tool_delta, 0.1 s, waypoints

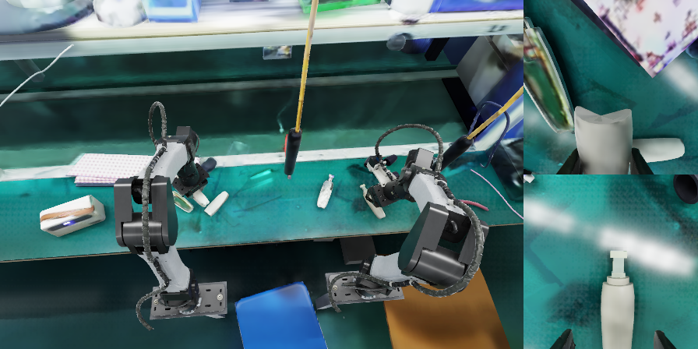R 364 834 379, -13 94 31, 92 0 39, 58. L -216 835 387, 0 100 -5, 72 4 69, 35. Camera 895, 0 88 48, 100 0 0

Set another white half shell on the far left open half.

R500499500500500501501 L507484503498502487496
